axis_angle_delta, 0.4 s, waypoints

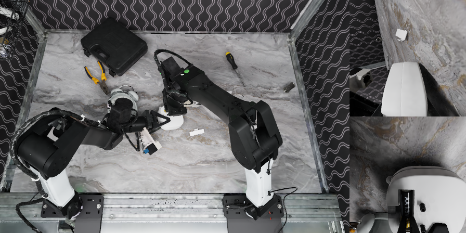R 336 -14 68, 2 28 -96, -97 -21 -8, 6. L 295 1 45, 22 -89 -40, -6 40 -92, 39. Camera 0 -28 852, 37 -1 -93, 0 -100 1

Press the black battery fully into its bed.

right position: -0.1 -1.0 1.8; rotation: -0.74 0.37 0.56 0.3; gripper: 0.5
left position: 0.1 0.1 -0.1; rotation: 0.44 -0.87 0.22 1.2; gripper: 0.0
